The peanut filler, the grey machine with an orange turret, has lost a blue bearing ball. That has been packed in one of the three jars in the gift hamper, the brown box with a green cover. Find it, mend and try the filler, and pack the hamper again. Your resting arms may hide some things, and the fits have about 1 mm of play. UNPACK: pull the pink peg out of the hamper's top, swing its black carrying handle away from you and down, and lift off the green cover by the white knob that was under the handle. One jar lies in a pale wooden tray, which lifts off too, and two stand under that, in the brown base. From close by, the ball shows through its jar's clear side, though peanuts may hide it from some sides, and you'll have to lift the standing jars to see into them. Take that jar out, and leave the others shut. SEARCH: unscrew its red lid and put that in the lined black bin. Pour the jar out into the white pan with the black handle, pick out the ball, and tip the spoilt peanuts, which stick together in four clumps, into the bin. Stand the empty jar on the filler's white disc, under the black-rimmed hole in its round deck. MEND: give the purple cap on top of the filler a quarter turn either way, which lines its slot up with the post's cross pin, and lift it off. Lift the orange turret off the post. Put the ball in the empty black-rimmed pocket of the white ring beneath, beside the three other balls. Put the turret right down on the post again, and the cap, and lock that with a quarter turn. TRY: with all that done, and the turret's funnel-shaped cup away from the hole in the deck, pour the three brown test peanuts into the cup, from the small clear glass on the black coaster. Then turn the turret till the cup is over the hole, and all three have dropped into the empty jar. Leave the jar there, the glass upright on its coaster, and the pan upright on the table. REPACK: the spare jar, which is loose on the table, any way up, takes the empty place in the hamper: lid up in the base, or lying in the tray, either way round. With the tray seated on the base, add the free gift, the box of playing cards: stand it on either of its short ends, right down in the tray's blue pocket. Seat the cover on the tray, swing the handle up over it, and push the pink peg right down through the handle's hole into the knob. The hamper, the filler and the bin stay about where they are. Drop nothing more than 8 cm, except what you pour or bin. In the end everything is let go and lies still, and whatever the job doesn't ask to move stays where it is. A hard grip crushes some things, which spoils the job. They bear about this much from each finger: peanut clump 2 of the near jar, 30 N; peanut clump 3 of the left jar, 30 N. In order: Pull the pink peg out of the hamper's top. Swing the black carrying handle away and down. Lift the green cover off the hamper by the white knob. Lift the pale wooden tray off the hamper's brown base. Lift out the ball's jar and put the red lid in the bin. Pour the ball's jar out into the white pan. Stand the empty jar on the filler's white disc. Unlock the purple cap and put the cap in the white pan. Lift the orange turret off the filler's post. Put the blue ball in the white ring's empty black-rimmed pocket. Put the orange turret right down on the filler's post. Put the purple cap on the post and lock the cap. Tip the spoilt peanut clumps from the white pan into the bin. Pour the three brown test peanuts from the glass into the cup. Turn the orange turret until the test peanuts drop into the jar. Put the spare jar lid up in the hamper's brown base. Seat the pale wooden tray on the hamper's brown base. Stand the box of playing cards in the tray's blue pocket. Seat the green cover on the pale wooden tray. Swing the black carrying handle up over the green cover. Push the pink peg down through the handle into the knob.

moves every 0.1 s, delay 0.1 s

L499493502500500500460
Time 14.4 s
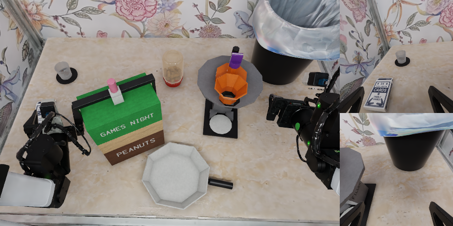C560 R577637345501546589599509494095 L411646341470510595593523527095

L497486504500500500460
L495468508502500499460
L493451513503501499481
L490440514503501498490
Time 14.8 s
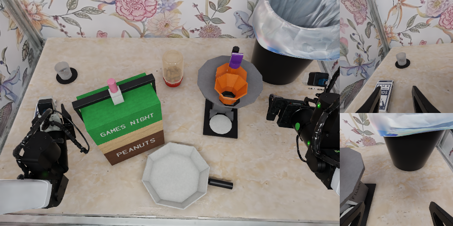C560 R577637345501546589599509494095 L411640342470508595593523527042

L490440513500502497500
L495445507497503496500
L499448502496504494500
L506451491495504494500
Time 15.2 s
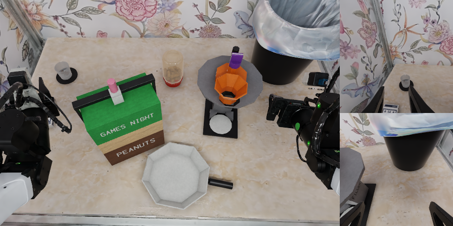C560 R577637345501546589599509494095 L408616346471500596594518529037

L511451483495505493500
L521457472494505493500
L529462465494505492500
L533478465493504493500
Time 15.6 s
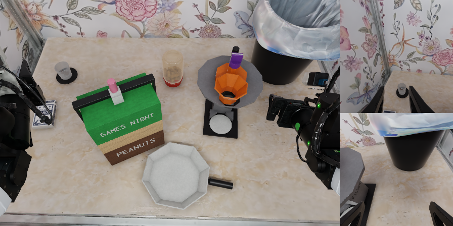C560 R577637345501546589599509494095 L412596340476500597596512524037

L528489467492501494500
L524497470491499495500
L511500479493497497500
L511498479495495497500
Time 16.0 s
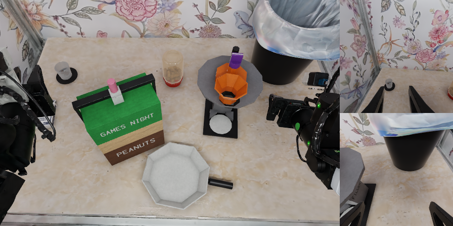C560 R577637345501546589599509494095 L426591331485506599599508514037

L515498478497495497500
L527495475498497496500
L513492480500495496500
L509493482500492496500
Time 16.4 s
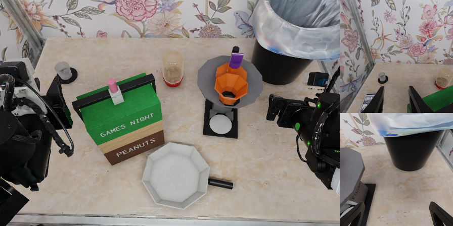C560 R577637345501546589599509494095 L437592325490511599599508509037

L512497484500491496500
L525499481500494496500
L515499487500493497500
L513502490500491497500
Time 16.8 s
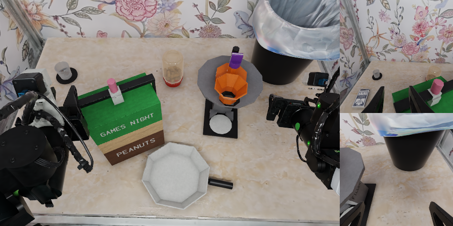C560 R577637345501546589599509494095 L446593319491512599600505508037

L515502492501491496500
L524502491501494495500
L517500493501494496500
L511501497502494496500
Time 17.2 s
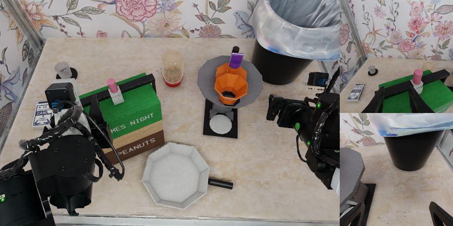C560 R577637345501546589599509494095 L456596317490514598599505509037

L507500499502494496500
L509498500502495496500
L510498500502496496500
L508497500502496497500
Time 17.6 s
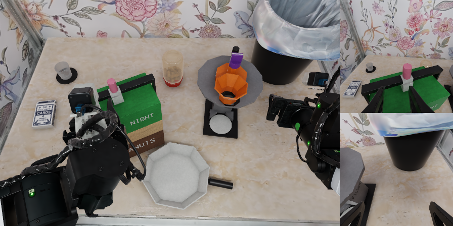C560 R577637345501546589599509494095 L462600317488515598599504512037

L504496500502496497500
L503494501502496498500
L502494501502497498500
L502495502501497498500
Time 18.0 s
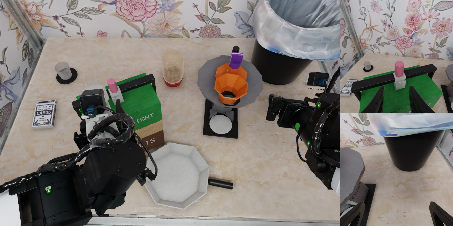C560 R577637345501546589599509494095 L465601317487515598599502513037

L503496503501497498500
L502495503502498498500
L500494501
L498493500502498499500
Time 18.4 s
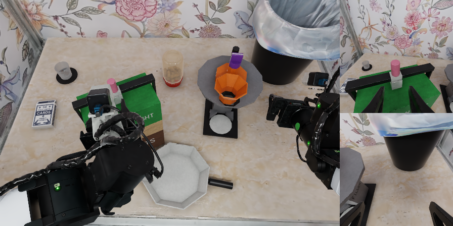C560 R577637345501546589599509494095 L467602318487516598599501513037

L497494500
L497494500
L497494500
L497495499
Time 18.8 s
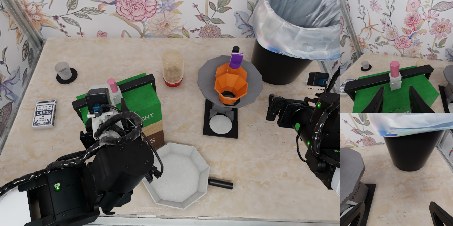C560 R577637345501546589599509494095 L467601318487515598599500514037

L498495500
L498496500
L499498500
hold
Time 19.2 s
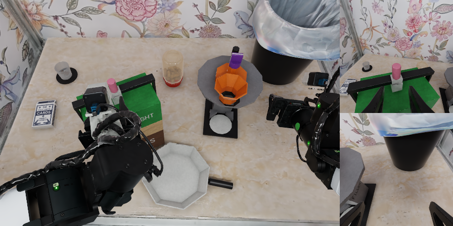C560 R577637345501546589599509494095 L466600318485514598599499515037

hold
hold
L499501504
L498502509
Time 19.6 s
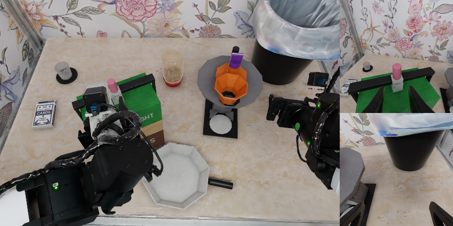C560 R577637345501546589599509494095 L466600318485514598599500515037

L498503516
L498505522
L500507522
L503510519499503500500
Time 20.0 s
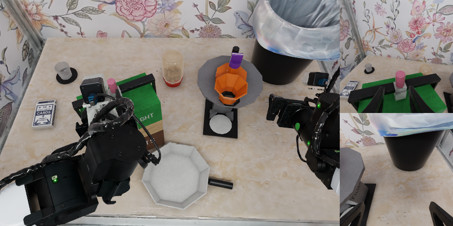C560 R577637345501546589599509494095 L464599322482513598598501518037

L505509516499504500500
L504509513499504499500
L503509512499504499500
L503509511499503499500
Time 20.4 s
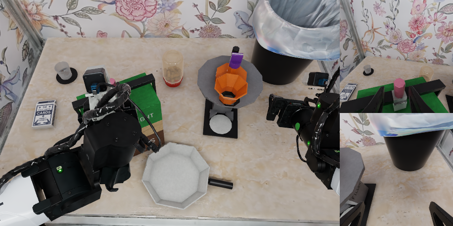C560 R577637345501546589599509494095 L464599327483514598598501517037

L503510511499503500500
L503510511499503500500
L502509508500503499500
L503508505500503499500
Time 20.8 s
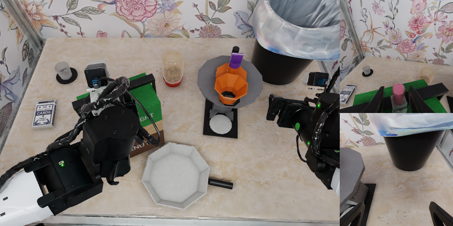C560 R577637345501546589599509494095 L464600329483514598599501517037

L503509503500503499500
L503508502
L502508502499502499495
L502508502499502499495
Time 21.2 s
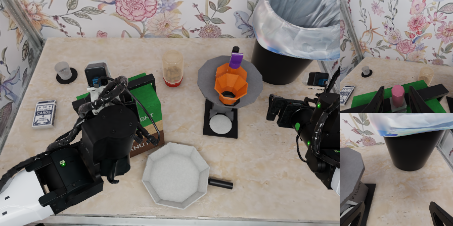C560 R577637345501546589599509494095 L464600330484514598599501516036

L502506502499502499490
L501505501500501499490
L501502501500501499490
L500500501500500499490
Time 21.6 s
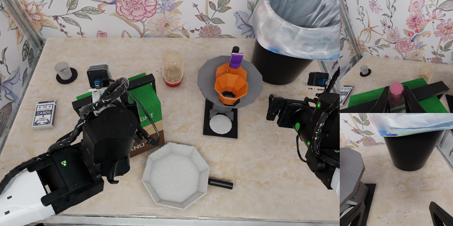C560 R577637345501546589599509494095 L465602330486515598599501514022

L500499500500500499490
L500499500500500500491
L500499500500500500495
L500499500500500500495
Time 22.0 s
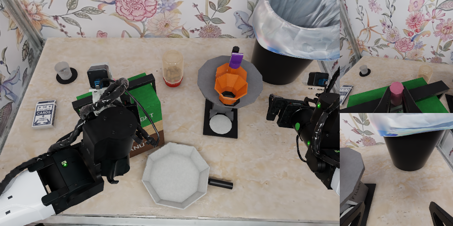C560 R577637345501546589599509494095 L465602330486515598599501514017

L500499500500500500495
L500499500500500500505
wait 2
L500496500
L500493500
L500486500
L500478500
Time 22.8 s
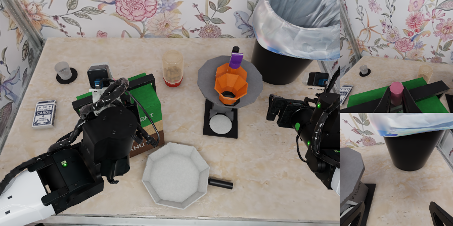C560 R577637345501546589599509494095 L465602330486515598599501514017

L500472500
L500471500
L500474500
L499477500498500502500
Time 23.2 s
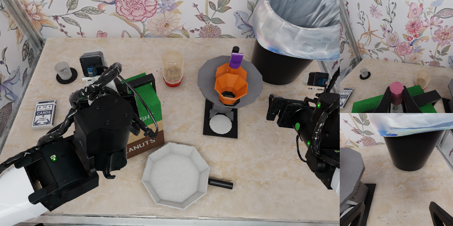C560 R577637345501546589599509494095 L465593331486514598599499514017

L496479502495500502500
L495479503493500501500
L487487509489499500500
L481497514484499499500
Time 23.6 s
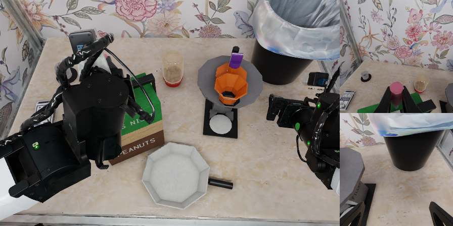C560 R577637345501546589599509494095 L464583332486517598599498515017

L475516519480499499500
L475529520478501498500
L480535516479502498500
L482536515479503496500
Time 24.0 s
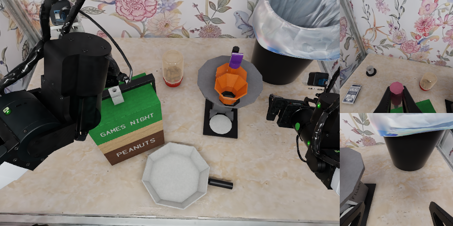C560 R577637345501546589599509494095 L455586339482532593598499520017

L483533515479502494500
L484528514482502494500
L483529513481501493500
L482531511479501493500
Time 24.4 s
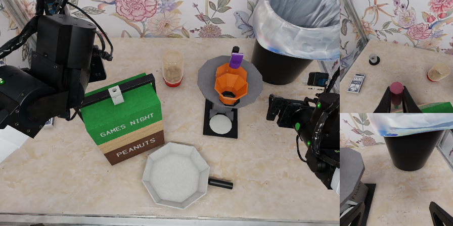C560 R577637345501546589599509494095 L447595346482550584598499522017

L486525509483501493500
L486528506482501493500
L485531504480501493500
L488524503483501494500
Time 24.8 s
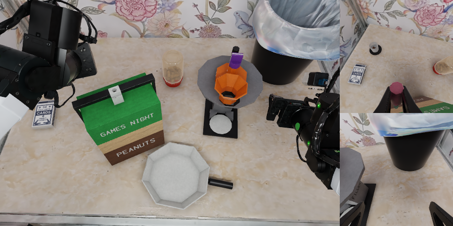C560 R577637345501546589599509494095 L439605350484568571597497524017

L487529502482501494500
L487533498480502494500
L488528498483502495500
L487532497482502495500
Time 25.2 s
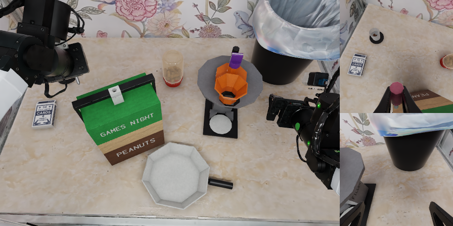C560 R577637345501546589599509494095 L434613352487579559596496527017

L488534495481503495500
L489530496483502496500
L488534495482502496500
L488537494481503495500
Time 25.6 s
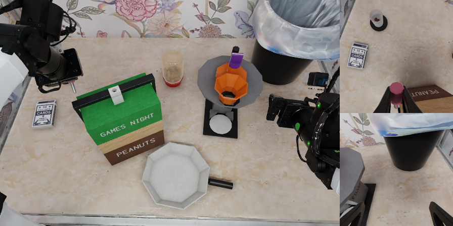C560 R577637345501546589599509494095 L428624353490589544595496529017

L488535493482503495500
L487537493482502495500
L489538491482503495500
L490536492482503495500
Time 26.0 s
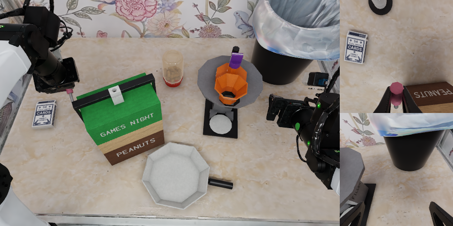C560 R577637345501546589599509494095 L423637352495597526595497531017

L489538491482503495500
L489539491482502495500
L490538490482502495500
L491539490482502495500
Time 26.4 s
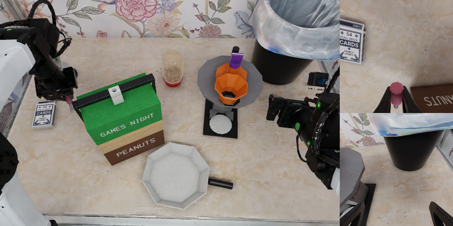C560 R577637345501546589599509494095 L418648352498599511595498532017

L491540489482503494500
L494529489486503495500
L496525489488503496500
L498522490489502496500
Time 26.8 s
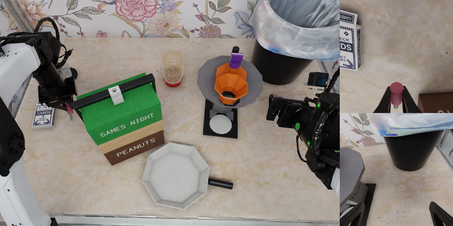C560 R577637345501546589599509494095 L415660351502600497595499532017

L500522492490502497500
L500523492491502497500
L501516491493502498500
L501513493495502499500
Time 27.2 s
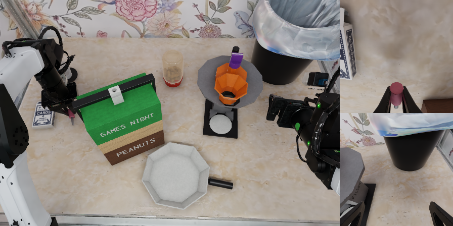C560 R577637345501546589599509494095 L414667350505599490595499532017

L501513493496501499500
L501516491495501499500
L502516490494501499500
L502517489494501499500
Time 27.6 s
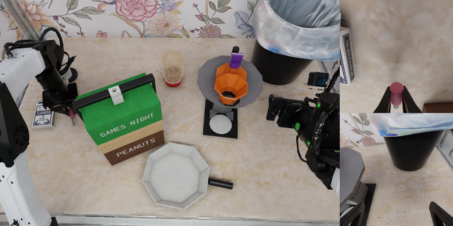C560 R577637345501546589599509494095 L414669351504600491595499532017

L502516490494501499500
L502517489494501499500
L501516490495501499500
L501515489495501499500
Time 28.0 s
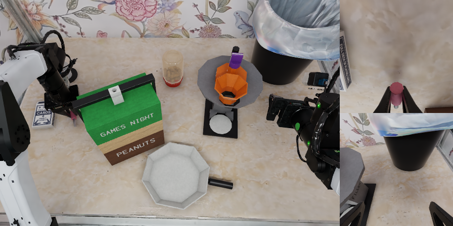C560 R577637345501546589599509494095 L414671351504600491595499532017

L502512489495501499500
L502509490495501499500
L502508489494501499500
L502508489494501499500
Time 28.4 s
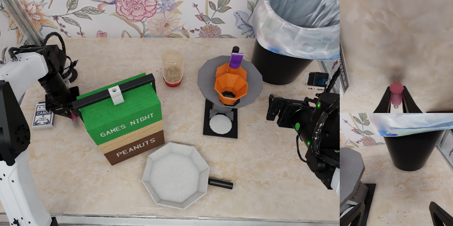C560 R577637345501546589599509494095 L414673351504600492595498532017

L502508488494501499500
L502506489494501499500
L501504490495501499500
L501501494497501499500
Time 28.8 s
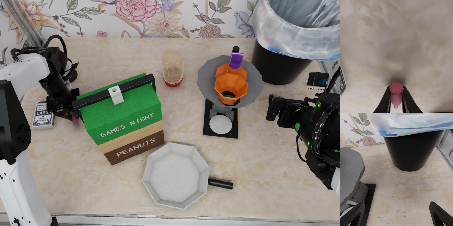C560 R577637345501546589599509494095 L414675349505599488595499531017

L501500496
L500499498
hold
hold
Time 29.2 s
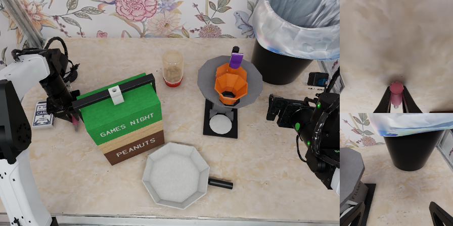C560 R577637345501546589599509494095 L414675348505599486595499531017

hold
hold
hold
L500499501500500500518
L500499501500500500518
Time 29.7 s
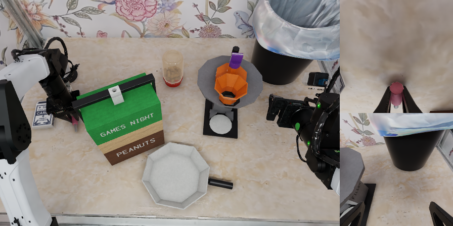C560 R577637345501546589599509494095 L414675348505599486595499531023

L500499501500500500511
hold
hold
hold
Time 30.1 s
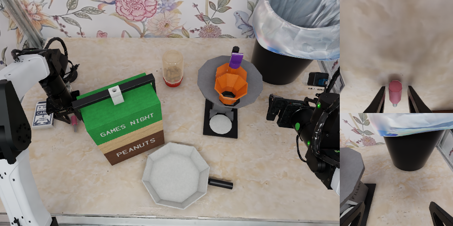C560 R577637345501546589599509494095 L414675348505599486595499531034

L500499502
L500499502
L500495503
L499490503
L499483503
L499478502500501501500
L499475500501502501500
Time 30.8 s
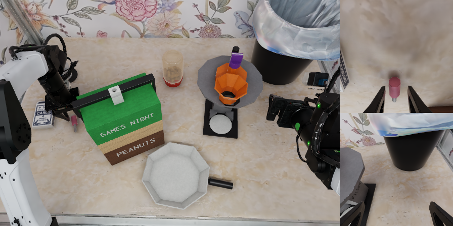C560 R577637345501546589599509494095 L414671350505599487595499531034

L499473498
L498468494502505502500
L498460494505507504500
L497450489509512506500
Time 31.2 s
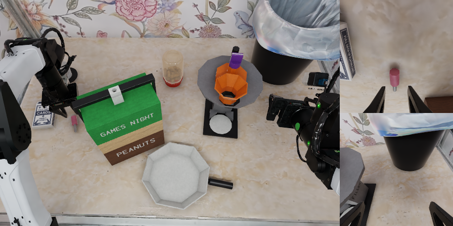C560 R577637345501546589599509494095 L414666349505599485596499528034

L497441485512515509500
L498440478515519511500
L498446472514521512500
L499455470514522513500
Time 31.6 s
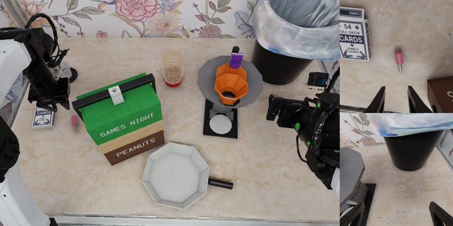C560 R577637345501546589599509494095 L413651344499600496599502516034

L498459474516522514500
L499462476517522515500
L499462478518522515500
L501463479519521515500
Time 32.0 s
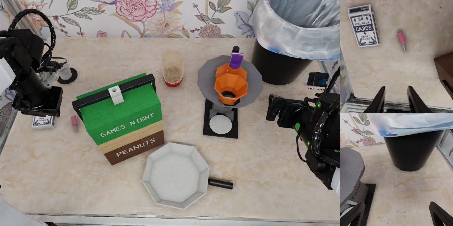C560 R577637345501546589599509494095 L413639333489599509599511496034

L501464479520521516500
L503463480520520516500
L505462482520520516500
L508460485520519516500
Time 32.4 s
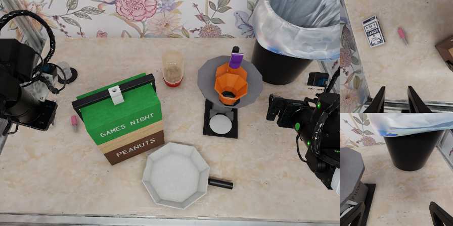C560 R577637345501546589599509494095 L415629323482594528594525478034

L510460485519519516500
L513459487519518515500
L515459487520517515500
L518460489519517514500
